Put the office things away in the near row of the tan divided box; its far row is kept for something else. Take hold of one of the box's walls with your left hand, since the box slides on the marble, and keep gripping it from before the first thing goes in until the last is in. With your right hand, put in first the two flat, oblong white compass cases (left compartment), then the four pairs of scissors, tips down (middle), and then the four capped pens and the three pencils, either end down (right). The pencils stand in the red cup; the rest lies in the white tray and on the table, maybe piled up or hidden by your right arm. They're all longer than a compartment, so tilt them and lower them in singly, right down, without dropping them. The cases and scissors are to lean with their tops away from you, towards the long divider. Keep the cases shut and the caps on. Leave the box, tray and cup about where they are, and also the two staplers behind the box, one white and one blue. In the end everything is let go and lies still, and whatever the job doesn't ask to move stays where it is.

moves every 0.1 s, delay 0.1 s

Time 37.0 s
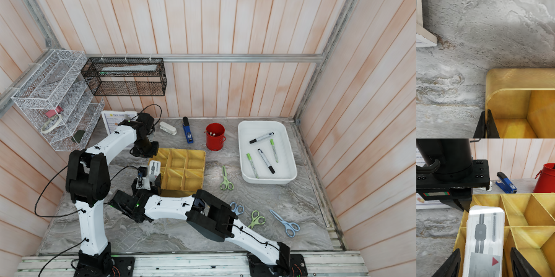C551 R438697364508529595600502491058 L428705394501598518600500492003

R546478508492504516500 L499504494
R547476514493505517500 L499504494
R532475513496505515500 L499504494
R531475512497506514500 L499504494
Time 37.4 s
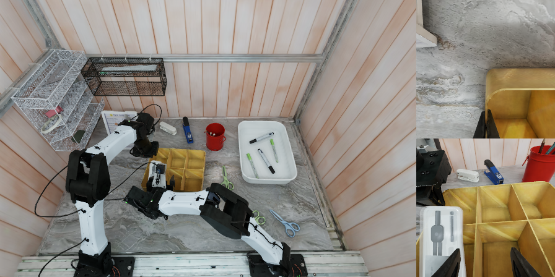C551 R452698365508540591599509487058 L428705394501598518600500492003

R533475511497506515500 L499504494
R542475508496507515500 L499504494
R532474506497506513500 L499504494
R535476508496508513500 L499504494
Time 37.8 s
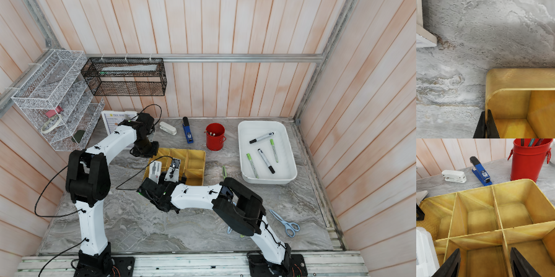C551 R462697368509547588596518480058 L428705394501598518600500492003

R537478508495509513500 L499504494
R545477506494510514500 L499504494
R546474505494511515500 L499504494
R548474504494513516500 L499504494
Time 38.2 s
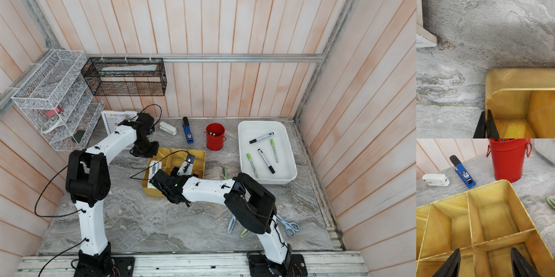C551 R474697370512555583592525470058 L428705394501598518600500492003

R544476502495512514500 L499504494
R545479498494513514495 L499504494
R546481497493514514495 L499504494
R538481496495512512500 L499504494
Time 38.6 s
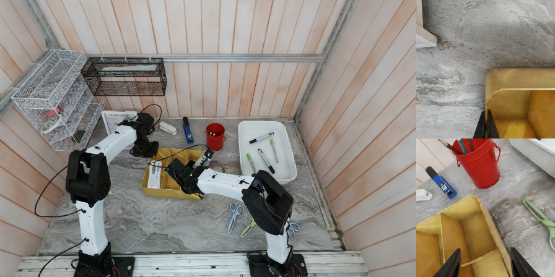C551 R488695373516563576583533455055 L428705394501598518600500492003

R539481493495514513500 L499504494
R543483491494516513500 L499504494
R536484491496513510500 L499504494
R537483489496514511500 L499504494
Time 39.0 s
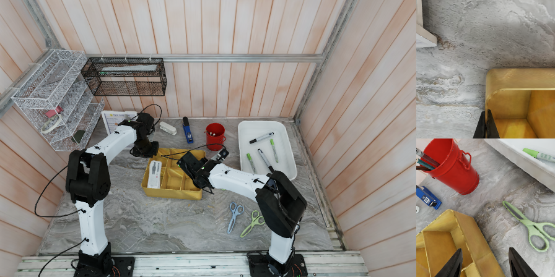C551 R498694372518571568572538441053 L428705394501598518600500492003

R540483487495516513500 L499504494
R545484482494519515495 L499504494
R547484480494520516495 L499504494
R547486477494521516500 L499504494
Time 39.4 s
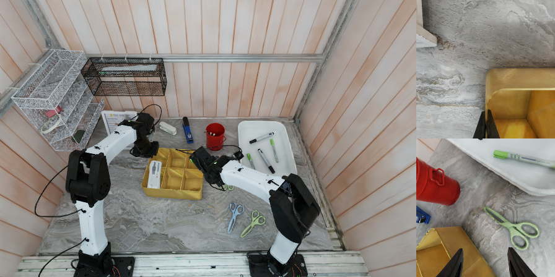C551 R510693369520578559556541428050 L428705394501598518600500492003

R545488475494520516500 L499504494
R543490472494520517500 L499504494
R541492471494519517500 L499504494
R539493469494519517500 L499504494
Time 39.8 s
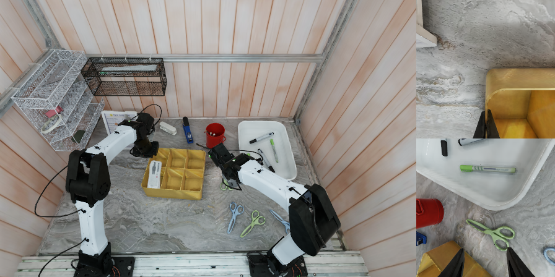C551 R523692364518585549531542415049 L428705394501598518600500492003

R537494468494518517500 L499504494
R535496466493518517500 L499504494
R534497465493517517500 L499504494
R532499464493517518500 L499504494
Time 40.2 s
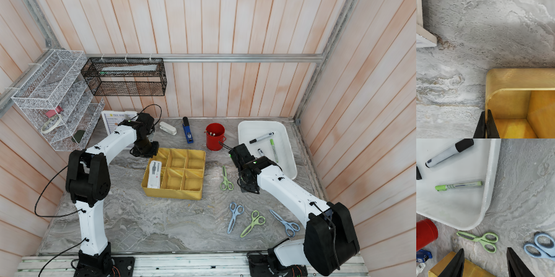C551 R535693356512591540506539408049 L428705394501598518600500492003

R530501464493516518500 L499504494
R527502464493515518500 L499504494
R525503464492514518500 L499504494
R522504465492514517500 L499504494
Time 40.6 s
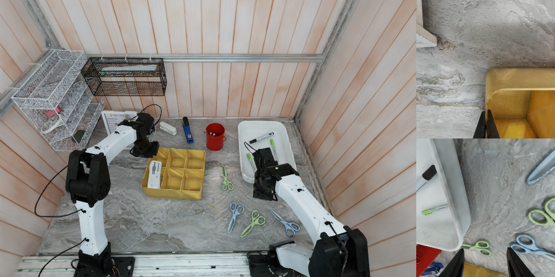C551 R546695347502595531480531407049 L428705394501598518600500492003

R520505465493514517500 L499504494
R518507467493513516500 L499504494
R518507469493513516500 L499504494
R517507472494514515500 L499504494
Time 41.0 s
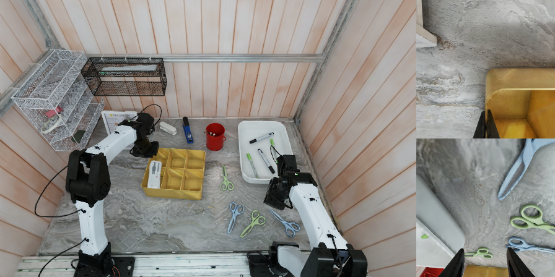C551 R556699339489596524453516413049 L428705394501598518600500492003

R514506474494513513500 L499504494
R507503479496508509500 L499504494
R505502482496507508500 L499504494
R505502484496507507500 L499504494
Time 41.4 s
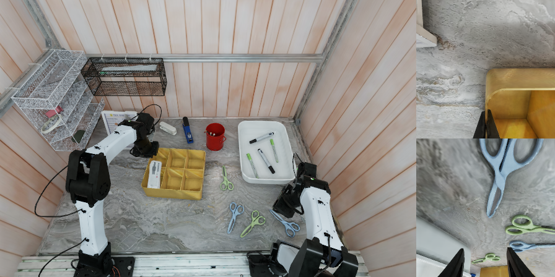C551 R562701334483596522438507422049 L428705394501598518600500492003

R506503484496508507500 L499504494
R503502486497505505500 L499504494
R501501487497504504500 L499504494
R501500487497504504500 L499504494
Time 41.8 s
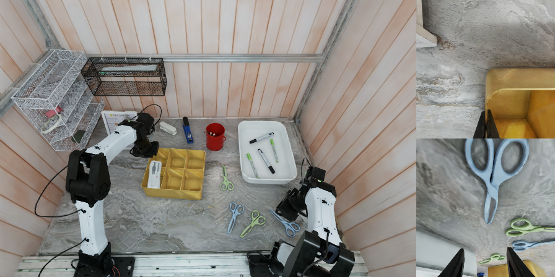C551 R565703332478595521430500428049 L428705394501598518600500492003

R502500487497505504500 L499504494
R502500487497505504500 L499504494
R501500487497504504500 L499504494
R500500487496504504500 L499504494
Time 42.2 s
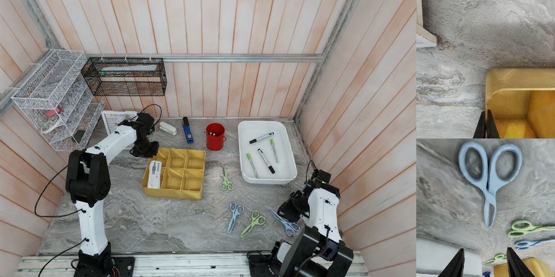C551 R567704331476595522425496433049 L428705394501598518600500492003

R498499488497502502500 L499504494
R496498490 L499504494
R495497491 L499504494
R496496491 L499504494
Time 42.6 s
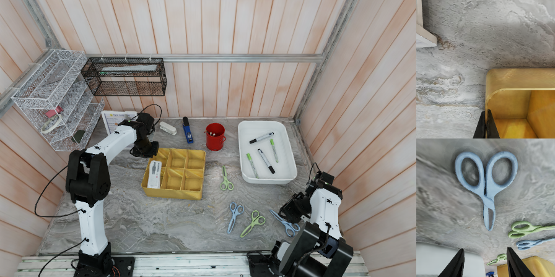C551 R568705330475594521423494436049 L428705394501598518600500492003

R496496491 L499504494
R496496491 L499504494
R496496491 L499504494
R496497491 L499504494
R496496492 L499504494
R497497495 L499504494
R498498496 L499504494
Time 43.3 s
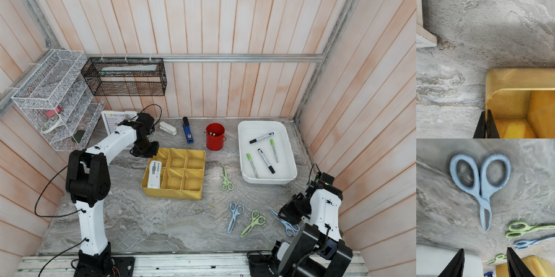C551 R568704329474594520423492436049 L428705394501598518600500492003

R499499497 L499504494
R499498497 L499504494
R499498497 L499504494
R499498497 L499504494
R499498497 L499504494
R499498498 L499504494
R500499498 L499504494
L499504494
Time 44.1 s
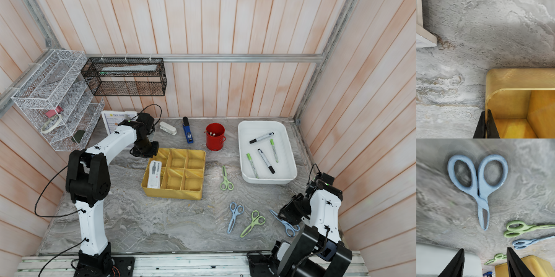C551 R567704328474594520424492436049 L428705394501598518600500492003

L499504494
L499504494
R506509496500496499500 L499504494
R512518494501493497500 L499504494
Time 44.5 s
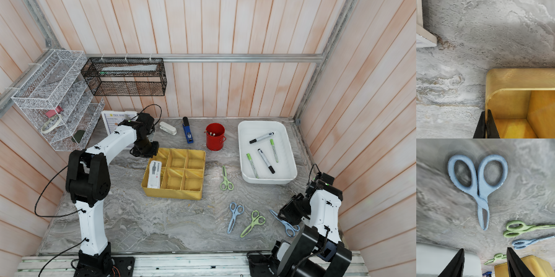C551 R567704328474594520424493435049 L428705394501598518600500492003

R514527491500493498500 L499504494
R515532493500494498500 L499504494
R511530496500496498500 L499504494
R508526500501496497500 L499504494
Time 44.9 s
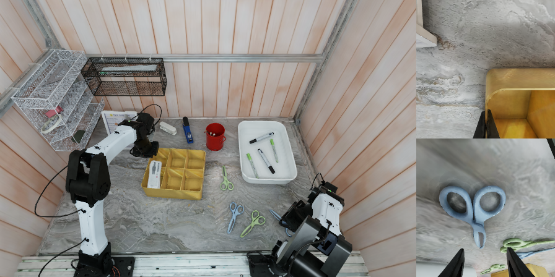C551 R569713323471594516426488433049 L428705394501598518600500492003

R506520501500497496500 L499504494
R506517501499498496500 L499504494
R505515499498499496500 L499504494
R503515497497499497500 L499504494
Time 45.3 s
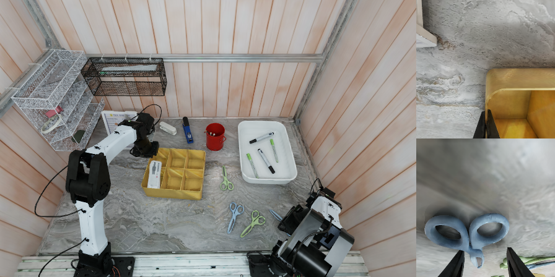C551 R569718322471595515427488432049 L428705394501598518600500492003

R503512498498499497460 L499504494
R503512498498499497460 L499504494
R499511494496499499470 L499504494
R497510492495499500481 L499504494
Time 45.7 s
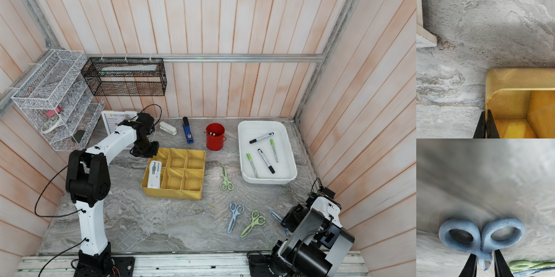C551 R571719323474595517427492432020 L428705394501598518600500492003

R497510492495499500481 L499504494
R497510492495499500481 L499504494
R495499491495498502490 L499504494
R492487491496498504490 L499504494
R494471496498494501490 L499504494
R499456506502490498490 L499504494
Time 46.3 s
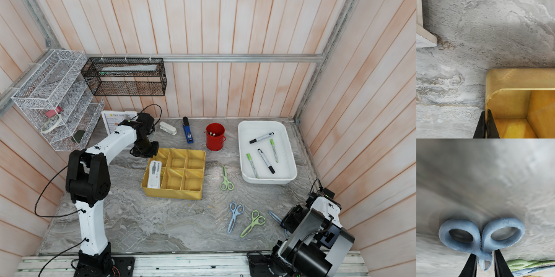C551 R569718322471595514428488432020 L428705394501598518600500492003

R499451515505484493490 L499504494
R492455515503479492490 L499504494
R482463511501477492490 L499504494
R479467511501478491490 L499504494
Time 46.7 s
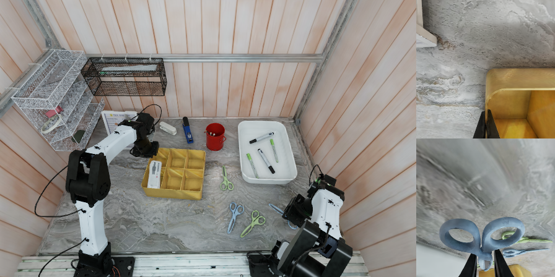C551 R568704327475595516440497420020 L428705394501598518600500492003

R476469513503479490490 L499504494
R474470516505480489490 L499504494
R472472517507482488490 L499504494
R471474519508483488490 L499504494
